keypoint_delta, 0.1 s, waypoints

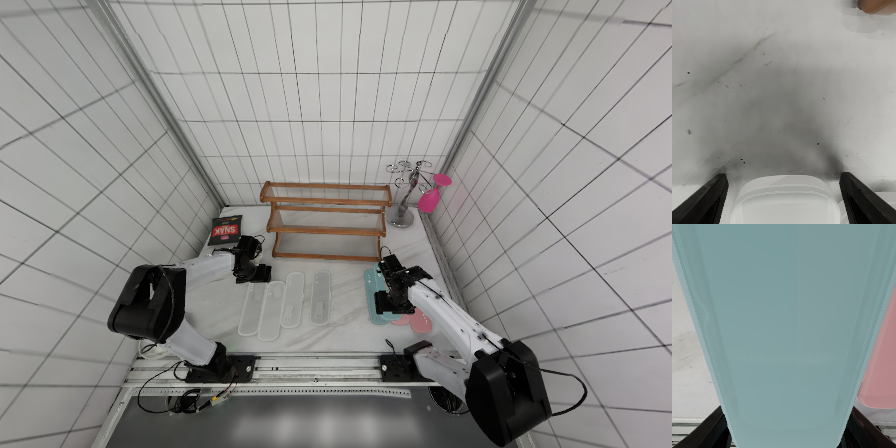R 189 717 219, 0 100 1, 100 0 0, 72. L -322 775 360, 2 98 17, 100 -2 2, 82. Camera 791, 0 76 65, 100 0 0

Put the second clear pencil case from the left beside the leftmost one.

R499499500542501500460501498 L503498473501500506492498504
